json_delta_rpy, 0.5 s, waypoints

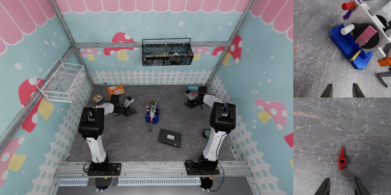R 477 -321 33, 41 25 -88, 49 -87 -2, 34. L 384 136 66, 16 -84 -51, -74 -45 51, 28. Camera -125 46 876, 63 -1 -78, -1 -100 0

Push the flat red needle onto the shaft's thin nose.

{"right": {"position": {"x": 6.6, "y": 0.9, "z": 7.7}, "rotation": {"roll": -0.4, "pitch": -2.1, "yaw": 0.2}, "grip": 0.38}, "left": {"position": {"x": 0.2, "y": -0.1, "z": 0.2}, "rotation": {"roll": -0.1, "pitch": -0.1, "yaw": 0.0}}}
